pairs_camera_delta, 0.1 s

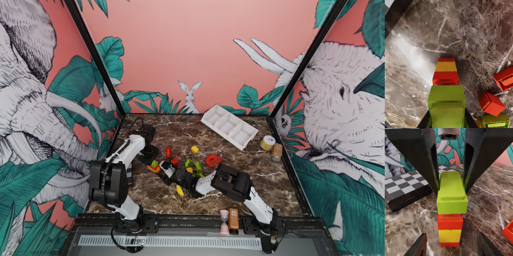R -177 232 869, -84 -27 47, 52 -66 54, 56. L -226 187 860, -1 62 79, 50 -68 54, 31. Camera 894, 1 -63 -77

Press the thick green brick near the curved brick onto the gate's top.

R: position x=-1 y=+0 z=-1 rotation rx=+0.2 ry=-0.4 rz=-0.1 grip=-1 | L: grip=-31
